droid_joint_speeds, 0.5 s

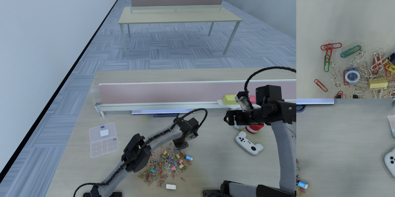R joints -13 76 98 -84 -6 -11, 272 -352 308, 48 0 -88, 0 -100 0, 93. L joints -59 139 128 -73 0 13, 258 -113 57, 5 -7 -100, -95 -32 -3, 13. Camera -70 63 839, 68 0 -73, -2 -100 -2

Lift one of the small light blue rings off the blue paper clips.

[0.00, 0.00, 0.00, 0.00, 0.00, 0.00, 0.00, -0.01, 0.12, 0.10, -0.05, 0.00, 0.05, 0.68]
